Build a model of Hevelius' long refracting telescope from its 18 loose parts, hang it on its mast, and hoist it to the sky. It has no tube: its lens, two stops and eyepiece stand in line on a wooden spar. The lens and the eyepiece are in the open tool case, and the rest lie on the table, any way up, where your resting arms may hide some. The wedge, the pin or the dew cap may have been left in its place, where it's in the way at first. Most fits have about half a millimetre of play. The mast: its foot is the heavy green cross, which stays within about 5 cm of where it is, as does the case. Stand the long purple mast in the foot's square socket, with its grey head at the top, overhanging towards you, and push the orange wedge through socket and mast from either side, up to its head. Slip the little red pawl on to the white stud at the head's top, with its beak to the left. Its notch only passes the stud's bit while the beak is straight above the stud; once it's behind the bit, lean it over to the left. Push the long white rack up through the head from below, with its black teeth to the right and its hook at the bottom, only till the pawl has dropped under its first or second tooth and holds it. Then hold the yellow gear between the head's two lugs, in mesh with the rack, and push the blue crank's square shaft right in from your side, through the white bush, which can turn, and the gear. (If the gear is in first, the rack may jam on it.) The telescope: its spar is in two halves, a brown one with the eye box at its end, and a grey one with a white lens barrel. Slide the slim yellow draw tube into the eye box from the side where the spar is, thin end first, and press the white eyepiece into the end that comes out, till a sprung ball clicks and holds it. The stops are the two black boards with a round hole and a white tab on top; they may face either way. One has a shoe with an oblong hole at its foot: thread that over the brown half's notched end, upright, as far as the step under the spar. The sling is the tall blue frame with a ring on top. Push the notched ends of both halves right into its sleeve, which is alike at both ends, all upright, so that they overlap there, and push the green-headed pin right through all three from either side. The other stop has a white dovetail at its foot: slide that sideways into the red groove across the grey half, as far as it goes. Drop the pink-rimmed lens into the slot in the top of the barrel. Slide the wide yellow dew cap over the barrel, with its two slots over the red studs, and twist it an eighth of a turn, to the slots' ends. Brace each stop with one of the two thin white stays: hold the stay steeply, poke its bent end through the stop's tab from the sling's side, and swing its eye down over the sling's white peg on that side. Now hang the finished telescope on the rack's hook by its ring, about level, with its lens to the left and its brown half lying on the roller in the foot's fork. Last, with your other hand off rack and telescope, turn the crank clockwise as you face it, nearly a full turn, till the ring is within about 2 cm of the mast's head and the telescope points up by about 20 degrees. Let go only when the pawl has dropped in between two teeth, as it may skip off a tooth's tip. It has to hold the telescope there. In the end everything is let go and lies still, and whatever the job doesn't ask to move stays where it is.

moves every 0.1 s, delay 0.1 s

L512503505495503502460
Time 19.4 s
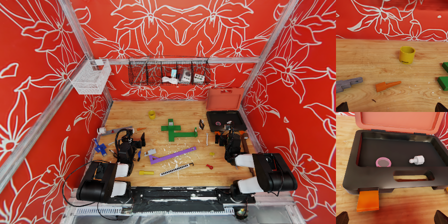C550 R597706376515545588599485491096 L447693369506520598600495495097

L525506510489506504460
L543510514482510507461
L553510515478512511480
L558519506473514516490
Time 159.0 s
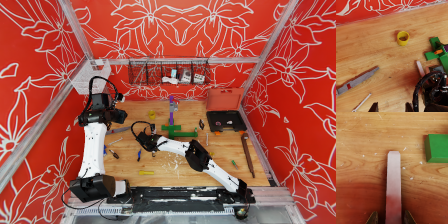C550 R474719375498572569600500503028 L437648371517574565596501474031

R502490497
R502483490
R512473491
R521460495
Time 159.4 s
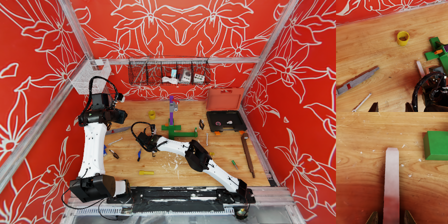C550 R475719373499573568600498503028 L437648371517574565596501474031

R537449501502500502500
R544438507502498504500
R551436509503497506500 L508510498494500497500
R552438512504497508500 L516520496489500495500
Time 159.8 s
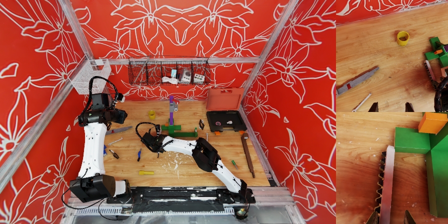C550 R491710370502575566600493505028 L437648371517574565597501474031

R552449505505496508500 L526536492479499493500
R550458499505494507500 L534550488471498491500
R544468495505493507500 L537560484465496492500
R539471496505494507500 L537562480463494494500
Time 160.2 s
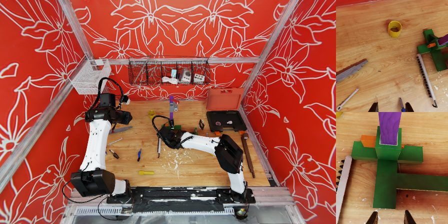C550 R512701369500575566600494507028 L446659370523584550596489475031

R529474498505495507500 L537561478463492498500
R522478499505495507500 L536561476462491501500
R510481502505496507500 L535562474462491505500
R501483504505497506500 L533561474463491508500
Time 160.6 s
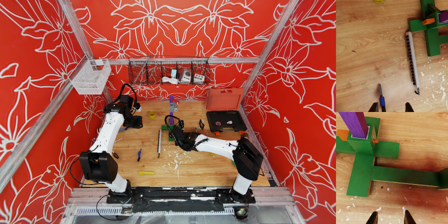C550 R523698366497575566599495511028 L459677367523595520597480484031

R495483507505498506500 L531557474465491512500
R494483507505499506500 L530552475467491515500
R496484506504499505500 L525546477472492516500
R496485506504500505500 L521541476475493516500
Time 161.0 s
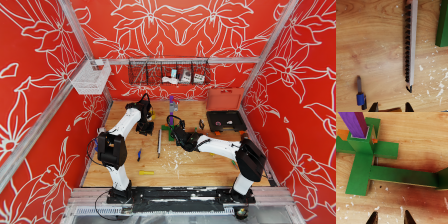C550 R522698366495574567599496512028 L471695363513599491599486494031

R497486505504500505500 L512534476480494514500
R498489504503500504500 L506529478484495512500
R500494503 L500518481488497509500
R501499501 L497510483491498507500
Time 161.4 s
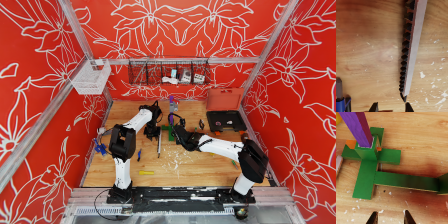C550 R521694368491571569599501512028 L476704360506598480600494499031

R501502499 L496506484492499506500
R501503499 L496506485492500505500
R500502499 L496506484492500505500
R500502499 L496505484492500505500
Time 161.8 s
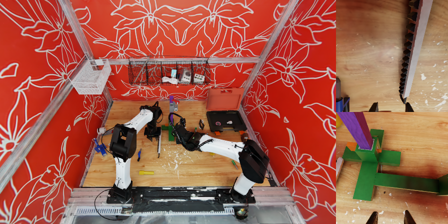C550 R521694368491571569599501512029 L476704360505598479600495501031

L496505485492500505500
L496504487493500504500
L497503492496500502500
L498500496
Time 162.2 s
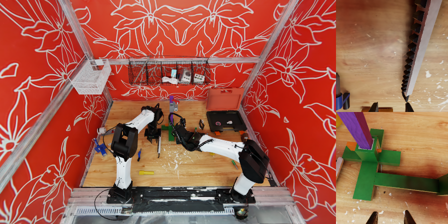C550 R521694368491571569599501512029 L475705357501596474600499501031

L499500498
hold
hold
hold
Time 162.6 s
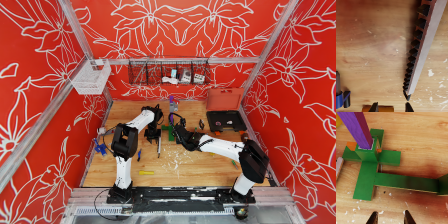C550 R521694368491571569599501512029 L475706356501596472600499501031

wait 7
R511495499 L502499503508502501500
R521490498 L504500504515504502500
R532483495499499500500 L508499507526506503500
R539475495500498501500 L513495515536506503500
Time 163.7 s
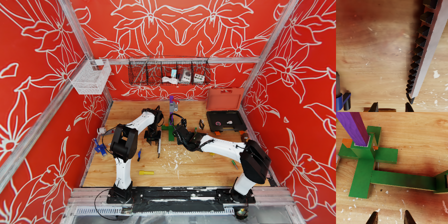C550 R526694367492573568599499512029 L475708354497598479600503497031

R535475495501497501500 L515494522543505502500
R530481493501496500500 L516494529548503500500
R517491494500496499500 L516495533549500497500
R508498496499497499500 L518493536551498494500
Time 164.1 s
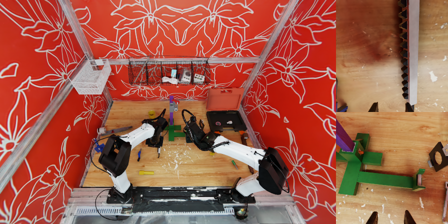C550 R536687366490571570599501513029 L477709352492598515599509490031

R502499499 L520489538548496491500
L521485539546495489500
R502499500 L520484542540494487500
R502498500 L518486541535494487500
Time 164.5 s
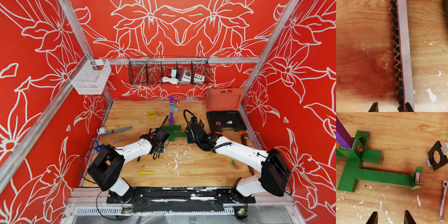C550 R536687365489572569599501515029 L480713355495587549599509493031

R502498500 L516484536526495489500
R501498500 L514482529519496491500
R501498500 L512482522514497493500
R501498500 L509487516510498495500
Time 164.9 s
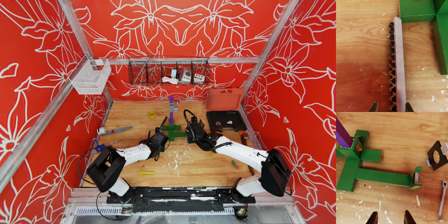C550 R537687365489572569599501515029 L482711361499578563600504497031

L507491512507498497500
L506493510506499497500
L505494508505499498500
L504496506503499498500
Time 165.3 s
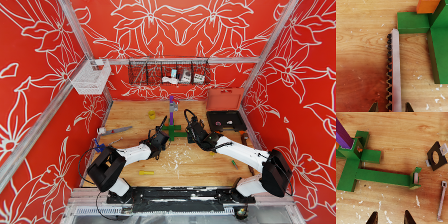C550 R537686365489572569599501515029 L483709364500574567600502498031

L502498503
hold
hold
hold
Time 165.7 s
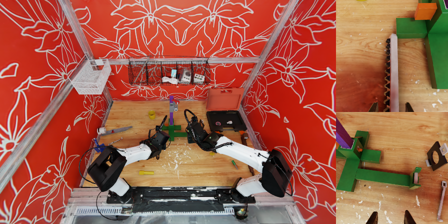C550 R537686365489572569599501515029 L483709364500573568600501499031

L500503506
L499507512500499499500
L500511518
L502509520502500498500
L504503518502501497500
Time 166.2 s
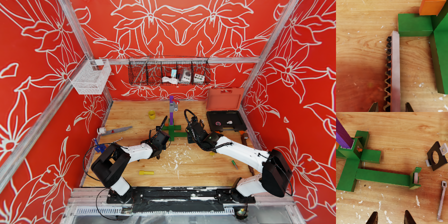C550 R537686365489572569599501515029 L482714366497574567600503501031

L506500517503502497500
L506499516502502497500
L505501516502502497500
L505501514501502498500
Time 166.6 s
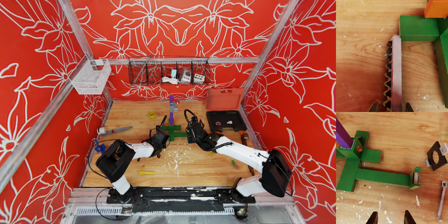C550 R537686365489572569599501515029 L483716370498573568600501501031

L505500513501502498500
L505500512501502498500
L504501512501502498500
L503501511501502498500
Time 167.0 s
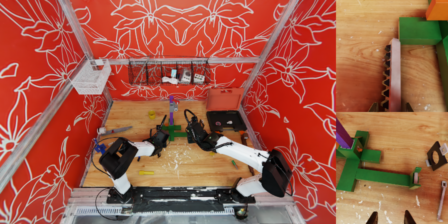C550 R537686365489572569599501515029 L483718372498573568600501501031

L503499509501503498500
L503496508501503498500
L503495506
L503496505
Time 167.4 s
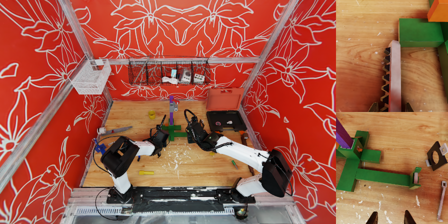C550 R537686365489572569599501515029 L483718373499573569600500501031

L502496505
L502496505
L502496504
L502497503
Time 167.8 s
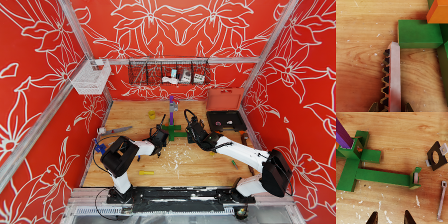C550 R537686365489572569599501515029 L483718374500573569600500500031

L502498501
hold
hold
L499499501500499500500
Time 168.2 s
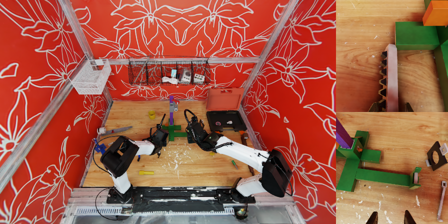C550 R537686365489572569599501515029 L484718374502573569600499499031

L498498501
L498499500
L497500499
L498500498
L498500498
L498500498
L498500498
L498500498
L498501498
L498500498
L498500498
L498500499
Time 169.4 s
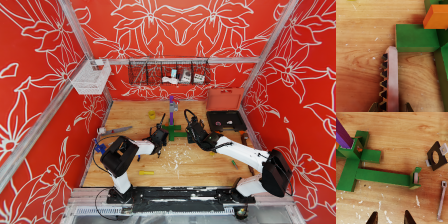C550 R537686365489572569599501515029 L484717374501573569600499499031

L499500499
hold
L499500499501499500469
L499500499501499500469
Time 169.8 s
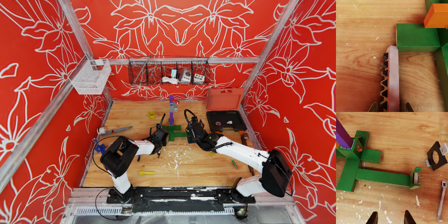C550 R537686365489572569599501515029 L483717374501573569600499500021

L500501499500499500480
L501501499500500500480
L501501500500500500480
L501501500
L500501500
L500501500
hold
L502490499
L503480498501500499490
L508465494502500491490
L513451492504499483490
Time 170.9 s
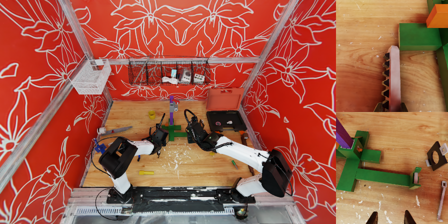C550 R537686365489572569599501515029 L483714373501573569600498501021

L523450487505500471490
L529457481504501463490
L533467475502504458490
L537470474501506455490
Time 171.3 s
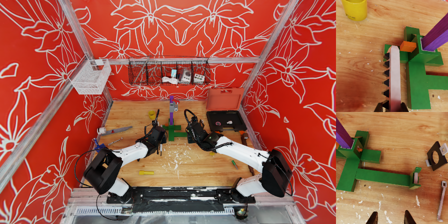C550 R537686365489572569599501515029 L488699369520564574595468502021

L541463477501508452490
L544455479501510449490
L545449478501513449490
L546446476501516449490
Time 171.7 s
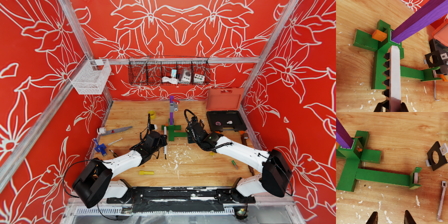C550 R537686365489572569599501515029 L496691362548548573572430499021

L547443474500520450490
L546440472499523451490
L543439472499524455490
L539442471500525460490
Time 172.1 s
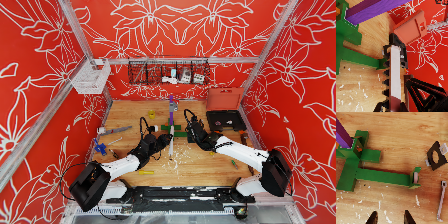C550 R537686365489572569599501515029 L507679356574522564534406494021

L533452473500524467490
L527459474500522473490
L519469480502517482490
L512477485503512488490
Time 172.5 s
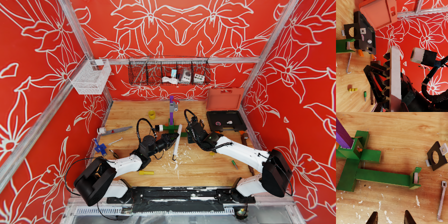C550 R537686365489572569599501515029 L515669351586502550506400493021

L508484489503508493490
L506489492503506496490
L505493493503505497490
L505493494503504497490
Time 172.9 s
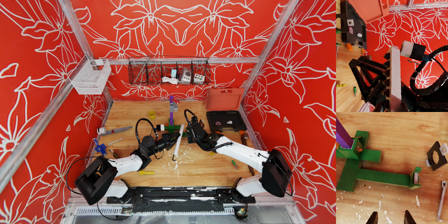C550 R537686365489572569599501515029 L516667349588498547502400493021

L504494495503504498490
L503497497502502499490
L501498499
hold
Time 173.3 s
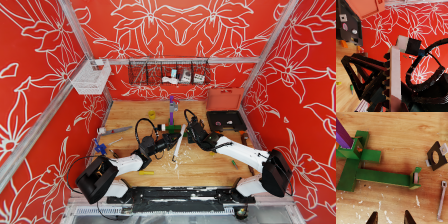C550 R537686365489572569599501515029 L517665348590495544499400490021

hold
hold
R495499497500500507500
R491498494500501514500
R485495489499501524500
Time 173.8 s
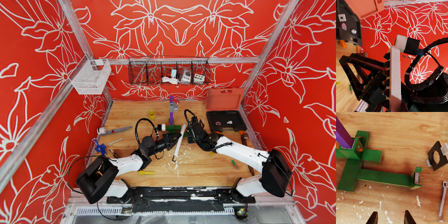C550 R536688365487572568599504515029 L517665348590495544499400490021

R480489486499501533500
R475482484499500540500
R472479482498499544500
R470476479497497546500
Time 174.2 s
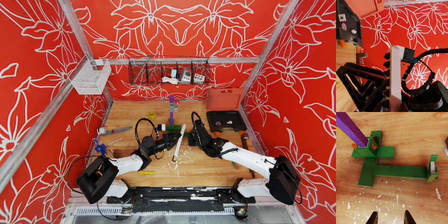C550 R533687359466566567593535513029 L517665348590495544499400490021

R469473477496495547500
R471469474495493546500
R473465471495491546500
R477463468494489544500
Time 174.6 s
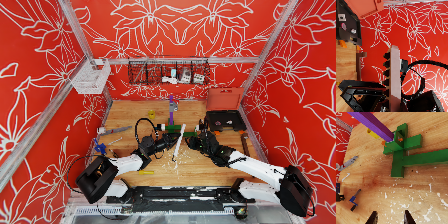C550 R527683350439550561570570512029 L517665348590495544499401490021

R480463466494487542500
R484463461493484540500
R487463455493481540500
R491464454494480536500
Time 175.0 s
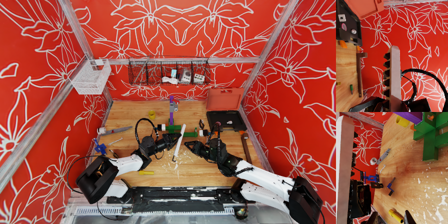C550 R524677339418528550538592511029 L517665348590495544499401490021

R493465454494479533500
R489468461496481527500
R486472466497482522500
R488478477499487515500
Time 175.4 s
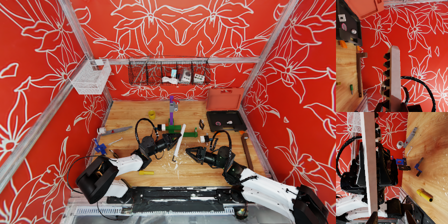C550 R523672328407508535511599508029 L517665348590495544499401490021

R491482484501491510500
R495486490501495506500
R497490492502496504500
R497493493501497503500
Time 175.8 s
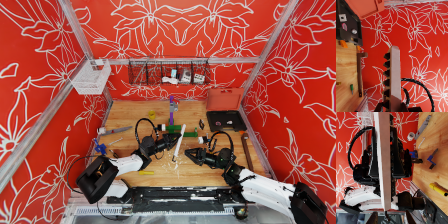C550 R521669326405502530504600507029 L517665348590495544500401490021

R498494494502497502500
R498495495501497502500
R499497497
R499498498
